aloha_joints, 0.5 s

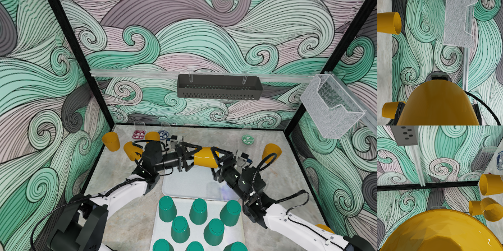R joints 36 79 41 36 0 91, 353 -42 265, 80 59 -2, -2 -1 -100, 83. L joints -23 92 53 36 47 -89, 360 14 266, 34 -94 -2, 3 -1 100, 71. Camera -46 39 852, 69 3 -72, 5 -100 1
[-0.407, 1.605, 0.926, 0.637, 0.817, -1.562, 0.76, 0.634, 1.379, 0.713, 0.634, -0.006, 1.589, 0.90]

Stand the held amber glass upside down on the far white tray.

[-0.362, 1.568, 0.918, 0.571, 0.873, -1.505, 0.33, 0.581, 1.321, 0.688, 0.587, -0.046, 1.587, 1.00]
